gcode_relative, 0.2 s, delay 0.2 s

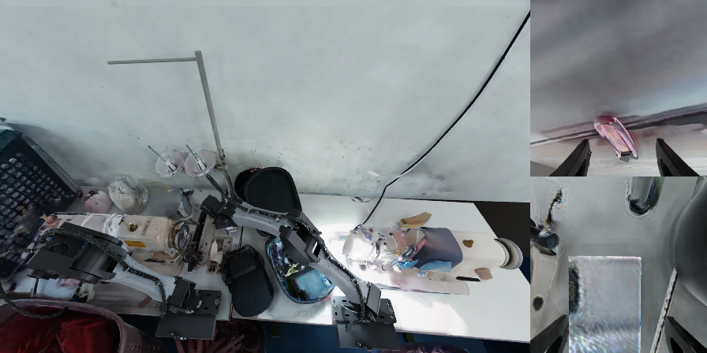R 312 197 32, 48 12 -87, 27 -96 2, 82. L 94 600 18, 29 -12 -95, 36 93 0, 59. Camera -130 22 830, 65 4 -76, 4 -100 -1

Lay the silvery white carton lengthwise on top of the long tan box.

T1 G91 G1 X0.1 Y-0.2 Z0.4 A0.0 B0.0 C0.0 S82.3
T2 G91 G1 X0.3 Y0.5 Z-1.0 A0.0 B0.0 C0.0 S59.0
